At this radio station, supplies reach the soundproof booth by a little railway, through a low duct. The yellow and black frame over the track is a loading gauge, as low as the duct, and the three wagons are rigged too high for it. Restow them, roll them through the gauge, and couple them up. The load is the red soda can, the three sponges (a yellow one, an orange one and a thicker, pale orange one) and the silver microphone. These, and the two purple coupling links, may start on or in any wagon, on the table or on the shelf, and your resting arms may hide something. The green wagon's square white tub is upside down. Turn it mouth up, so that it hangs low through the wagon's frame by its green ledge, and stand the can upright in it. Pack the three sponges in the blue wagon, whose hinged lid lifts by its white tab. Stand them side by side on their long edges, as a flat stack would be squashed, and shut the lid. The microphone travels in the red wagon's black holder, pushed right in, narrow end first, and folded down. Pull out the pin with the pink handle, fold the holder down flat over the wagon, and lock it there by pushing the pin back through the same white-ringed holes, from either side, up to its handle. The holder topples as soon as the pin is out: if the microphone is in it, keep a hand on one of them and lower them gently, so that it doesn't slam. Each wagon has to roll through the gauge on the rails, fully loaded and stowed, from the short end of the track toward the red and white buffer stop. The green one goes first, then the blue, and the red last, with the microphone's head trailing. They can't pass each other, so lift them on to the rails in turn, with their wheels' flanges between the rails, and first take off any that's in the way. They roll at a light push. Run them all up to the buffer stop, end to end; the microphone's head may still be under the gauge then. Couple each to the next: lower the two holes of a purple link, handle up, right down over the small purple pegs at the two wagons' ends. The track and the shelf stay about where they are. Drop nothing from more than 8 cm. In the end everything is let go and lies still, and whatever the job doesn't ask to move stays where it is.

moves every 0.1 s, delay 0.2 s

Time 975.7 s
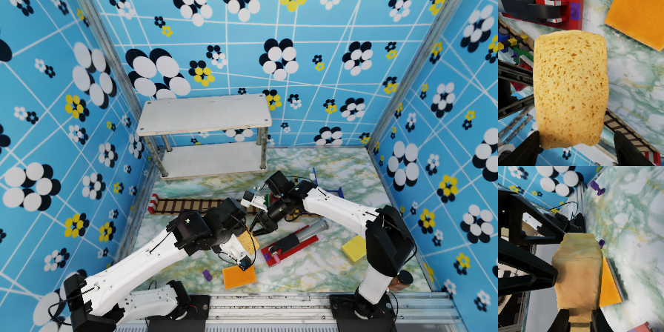C550 R499675326427549453511576563021 L484667326520587544426543448073

R560483493488516483500 L491536476481462498506
R558492489484516480500 L492546475479459499506
R563494490481519477500 L493550475478457499506
R568491493480523475500 L495548474478456497500
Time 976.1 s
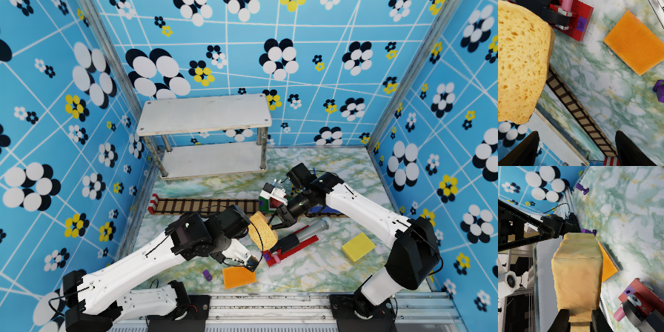C550 R516667329425555463530578555021 L483674319513592536448537423079

R572485501481528475500 L497546474479457497500
R572481506483531476500 L499546474479458497500
R570484509483536477500 L500543476481461497505
R569489510483539478500 L500540477482464498505
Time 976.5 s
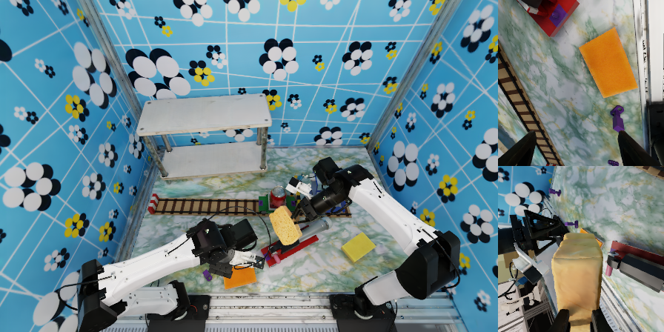C550 R536662334429566477559575532021 L480690311502598520483520403081

R566493510483541479500 L496535480484470500505
R563495512484543480500 L492532481486475503500
R558498513484544482500 L493521486490483503500
R555501515483545483500 L495511492494490502500
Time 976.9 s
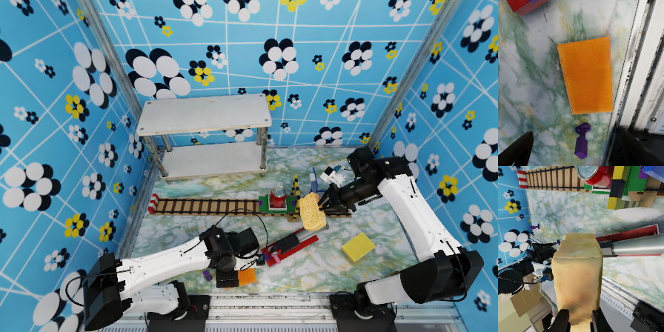C550 R557658342437577498577563493021 L479702304498600505513505401088

R551504518482546483500 L497503496496494501500
R548506521481547484500 L496502497497496502500
R543513526479547485500 L495502496497497503500
R540519529478548485500 L494502496497498503500
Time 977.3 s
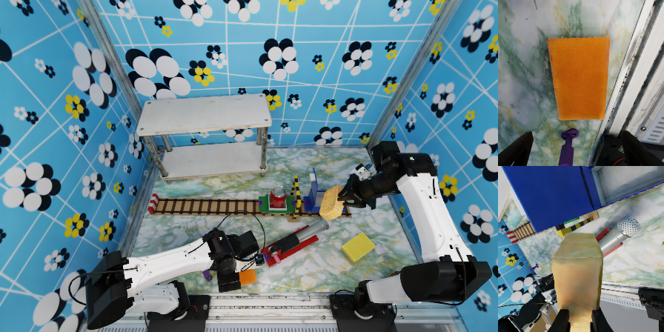C550 R573656349452587513573548452021 L479704303499600502520502402088

R535522534480549486500 L494502496497499503500
R531523537483550485500 L494502497498499503500
R523525539487548486500 L495501497
R515527540490546486500 L497501498
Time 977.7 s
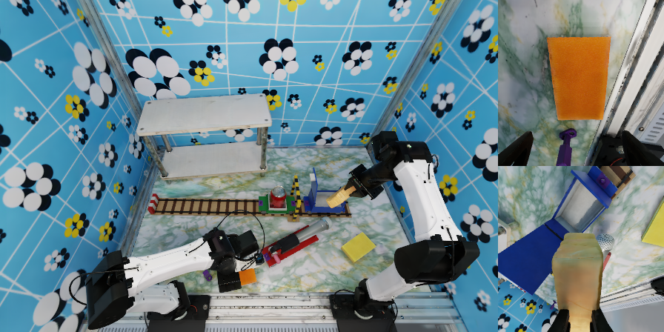C550 R584661360470594514547527416021 L479705302498600500522500402088

R507529536492541487500 L498501499
R503529534494537488500
R497529529495528489500
R493528525496521490500
